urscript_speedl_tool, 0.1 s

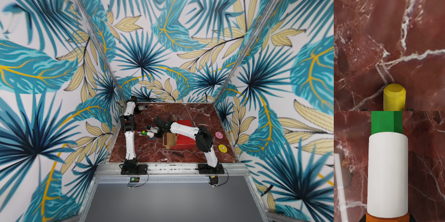R -89 795 362, -49 87 9, 17 -1 99, 33. L -303 857 667, 8 96 27, 35 23 -91, 35. Camera 890, 1 78 63, 100 -2 0

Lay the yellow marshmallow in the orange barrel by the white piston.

speedl(in_tool([0.000, 0.000, 0.000, 0.00, 0.00, 0.00]), a=5) # right
rq_move(255) # right
speedl(in_tool([0.000, 0.003, 0.019, 0.00, 0.00, 0.00]), a=5) # left
rq_move(161) # left
